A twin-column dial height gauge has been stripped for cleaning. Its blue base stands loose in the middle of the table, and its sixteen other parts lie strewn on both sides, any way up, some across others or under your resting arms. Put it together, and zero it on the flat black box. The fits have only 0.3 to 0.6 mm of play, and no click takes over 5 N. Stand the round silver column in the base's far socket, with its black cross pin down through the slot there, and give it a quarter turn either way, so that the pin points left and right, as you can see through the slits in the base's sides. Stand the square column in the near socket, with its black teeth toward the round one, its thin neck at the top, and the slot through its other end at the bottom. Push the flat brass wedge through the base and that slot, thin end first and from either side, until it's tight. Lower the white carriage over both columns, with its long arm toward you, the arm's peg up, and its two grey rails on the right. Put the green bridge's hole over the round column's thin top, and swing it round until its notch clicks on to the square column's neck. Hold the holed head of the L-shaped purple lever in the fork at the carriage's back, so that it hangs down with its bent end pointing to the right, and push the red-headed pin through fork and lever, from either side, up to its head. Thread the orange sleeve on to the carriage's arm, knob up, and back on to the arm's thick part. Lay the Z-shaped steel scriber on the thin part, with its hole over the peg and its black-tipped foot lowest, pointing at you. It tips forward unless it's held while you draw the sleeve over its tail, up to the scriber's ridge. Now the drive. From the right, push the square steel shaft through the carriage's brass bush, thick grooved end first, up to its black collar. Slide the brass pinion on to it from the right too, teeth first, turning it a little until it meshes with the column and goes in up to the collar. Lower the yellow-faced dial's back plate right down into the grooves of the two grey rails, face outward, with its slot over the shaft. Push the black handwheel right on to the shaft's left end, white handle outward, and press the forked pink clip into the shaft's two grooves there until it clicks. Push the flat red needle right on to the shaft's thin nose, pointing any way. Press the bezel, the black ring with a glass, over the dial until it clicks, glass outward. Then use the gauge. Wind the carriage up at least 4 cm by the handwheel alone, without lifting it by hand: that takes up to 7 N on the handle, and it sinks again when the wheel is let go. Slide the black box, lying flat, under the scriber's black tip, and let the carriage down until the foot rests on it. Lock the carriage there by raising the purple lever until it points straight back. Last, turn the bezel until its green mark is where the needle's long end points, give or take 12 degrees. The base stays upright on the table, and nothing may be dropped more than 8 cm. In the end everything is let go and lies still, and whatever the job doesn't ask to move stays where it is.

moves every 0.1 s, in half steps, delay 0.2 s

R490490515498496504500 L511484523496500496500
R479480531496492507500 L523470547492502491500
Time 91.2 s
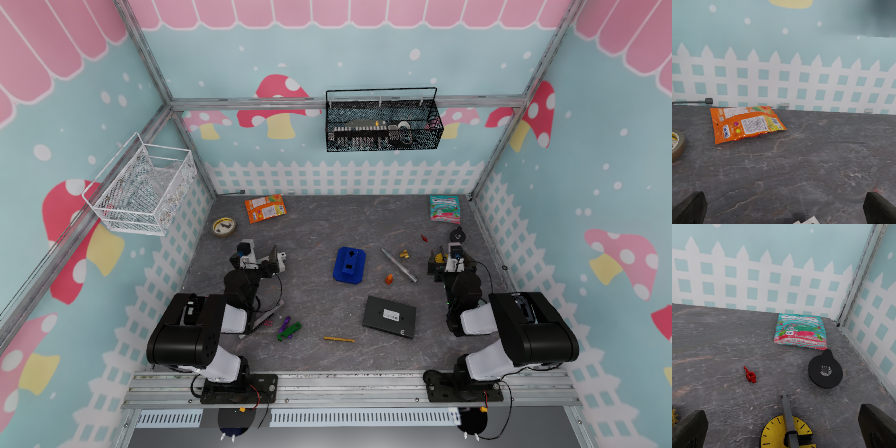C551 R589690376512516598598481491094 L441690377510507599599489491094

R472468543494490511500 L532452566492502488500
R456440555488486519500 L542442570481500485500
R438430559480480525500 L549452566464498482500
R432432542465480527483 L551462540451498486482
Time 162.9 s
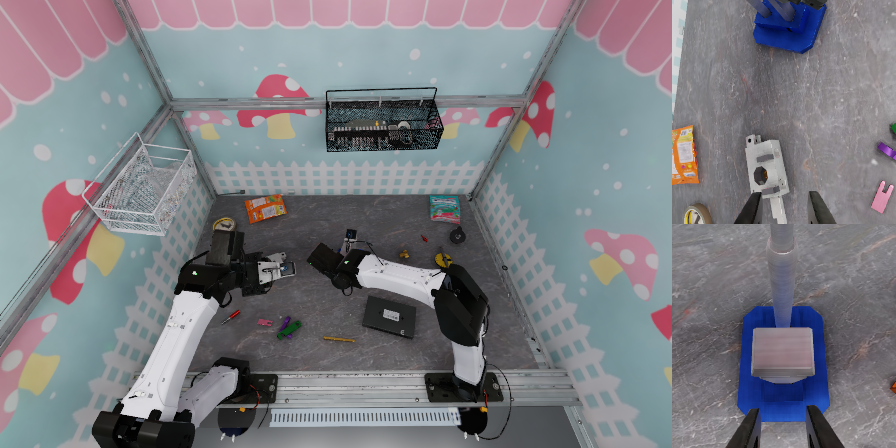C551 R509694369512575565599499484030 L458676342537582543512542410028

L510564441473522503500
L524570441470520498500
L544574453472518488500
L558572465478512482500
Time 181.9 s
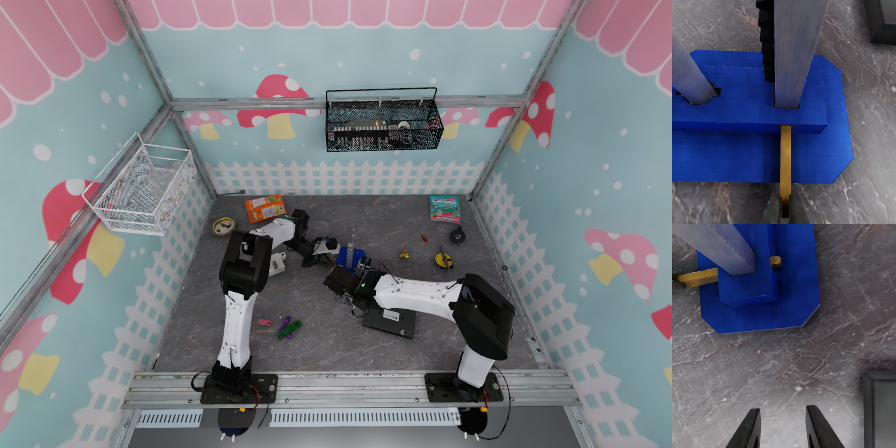C551 R512709350492589545595520477030 L498720375571567481481492402005

L516502496506502503496
L516502496506502503496
L516502496506502503496
L516502496506502503496
L517502495506502503496
L516502496506502503496
L516502496506502503496
L516502496506502503496
L516502496506502503496
L516502496506502503496
L506502500506500503496
L494502503507500502496
L494502503507500502496
L494502503507500502496
L499502501
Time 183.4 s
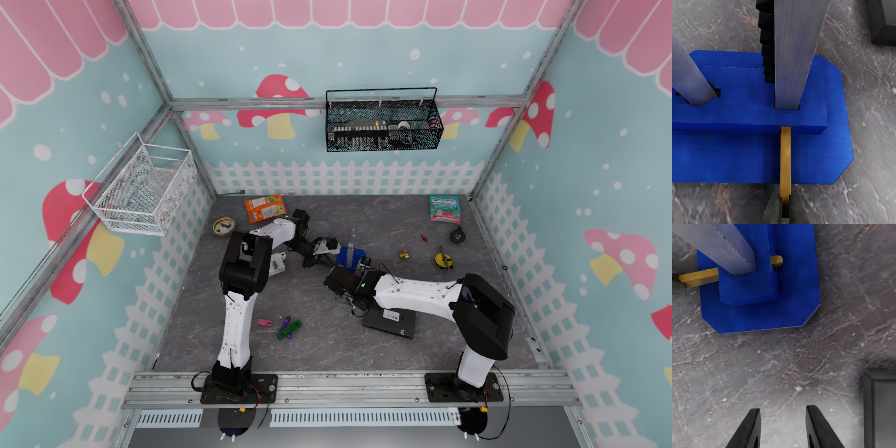C551 R512709350492589545595520477030 L498720375571567481481492402005

L501502499
L501504499507500502496
L503504500510500502496
L504504502510500502496
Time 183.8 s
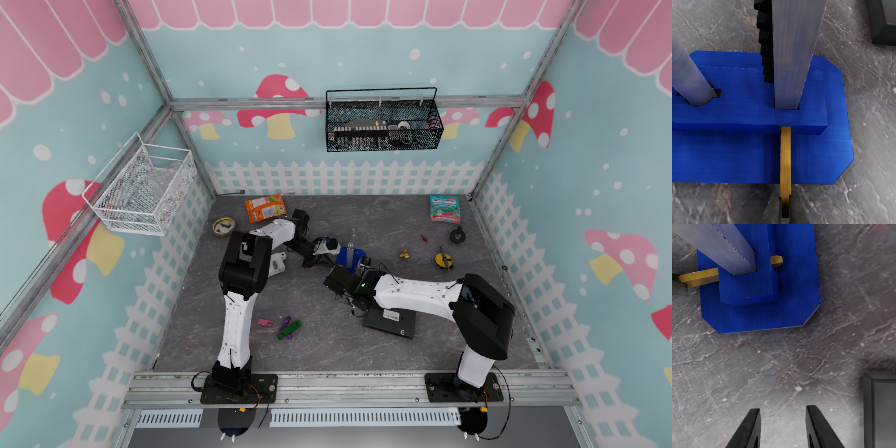C551 R512709350492589545595520477030 L498720375572567482482493402005

L506504503508502503496
L507502502506502503496
L508500503
L508498500503502503496
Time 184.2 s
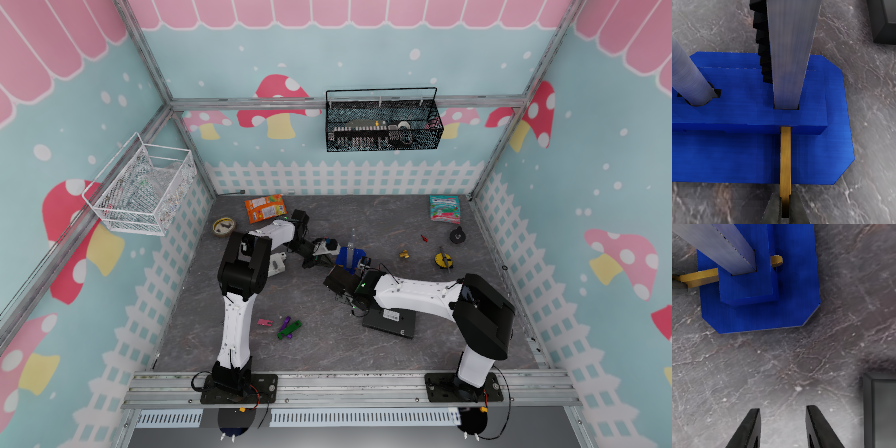C551 R512709350492589545595520477030 L498720375572567483482494402005

L510498499501502504496
L510498499498502504496
L510500496496502504496
L510502496
L510504496
L510506499
L511506500
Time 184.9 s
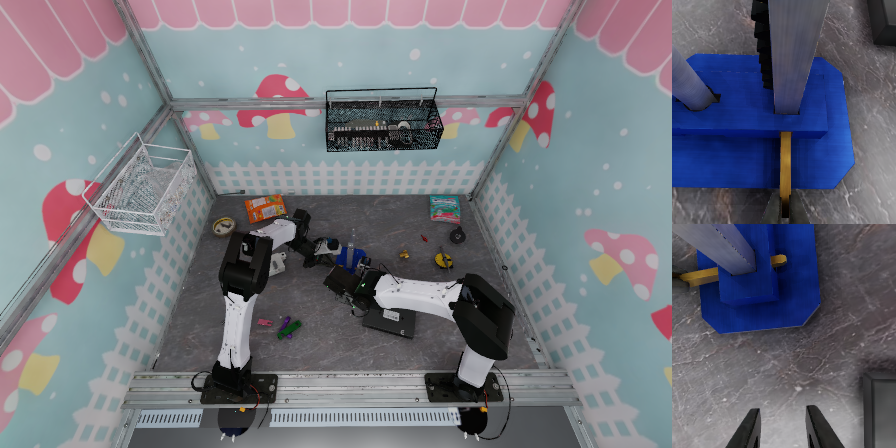C551 R512709350492589545595520477030 L498720375571568482481494402005

L513506502501500501496
L513506502503500500496
L513504502506500500496
L513502502507500499496
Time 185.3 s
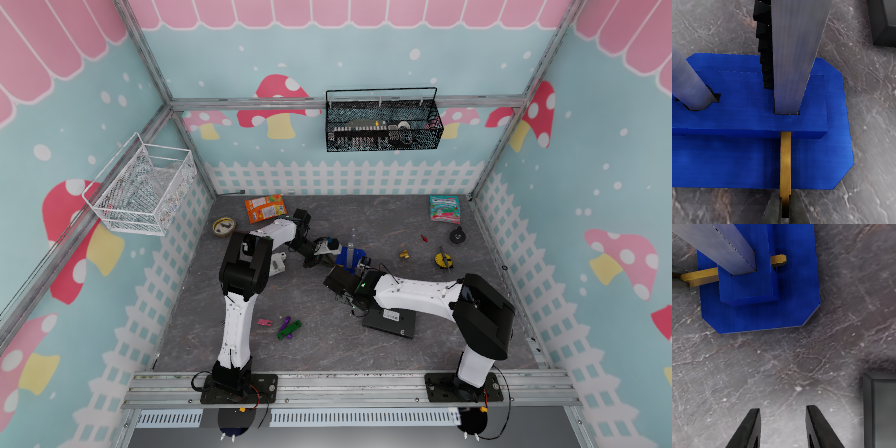C551 R512709350492589545595520477030 L499720375571568482482493402005

L514500500509500497496
L513500499510500499496
L513502499506502500496
L513504499500502500496
L513504499
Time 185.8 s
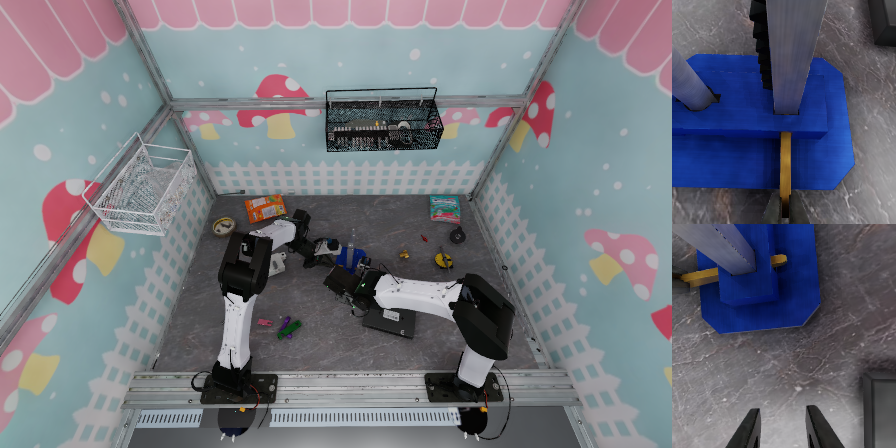C551 R512709350492589545595520477030 L499720375571568483482495402005

L513502499
L513504499
L513504499
L513504499
L510504499
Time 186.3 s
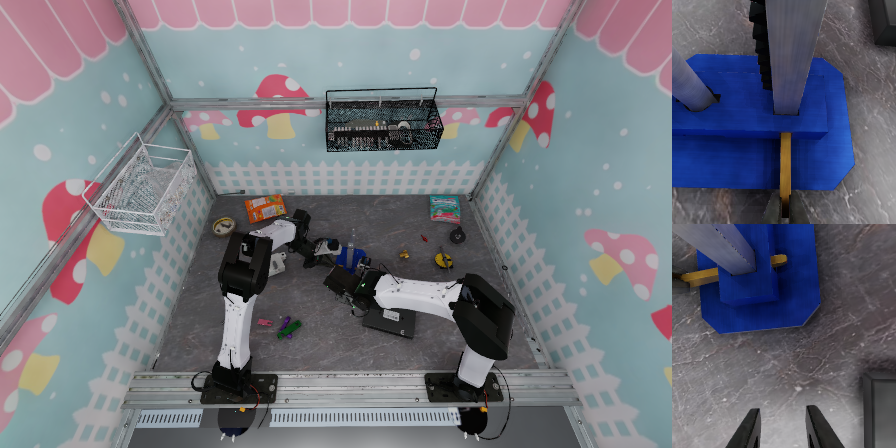C551 R512709350492589545595520477030 L499720375571568483482494402005

L510504499
L510504499
L510504499
L510504499
L510504499
L508504500
L510504499
L510504499
L510504499
L503502500500500500514
L499502501500500500511
L490502501500500500508
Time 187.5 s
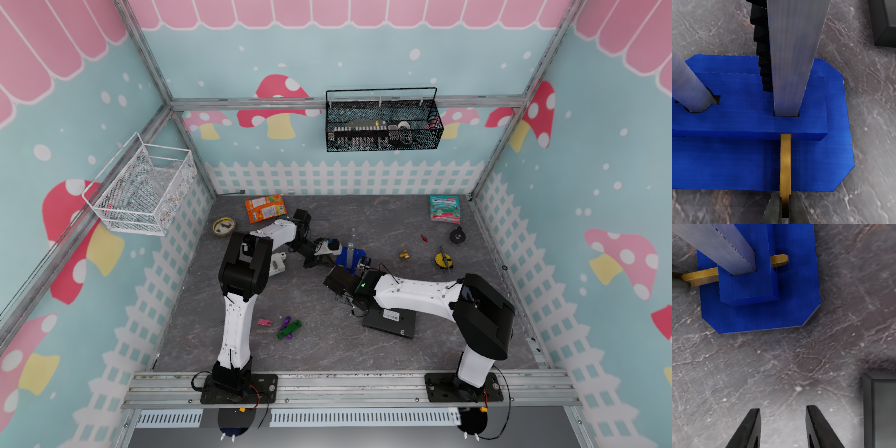C551 R512709350492589545595520477030 L499720375571569483482494402007

L474498505
L467500506
L463502505
L462502503
L457502504
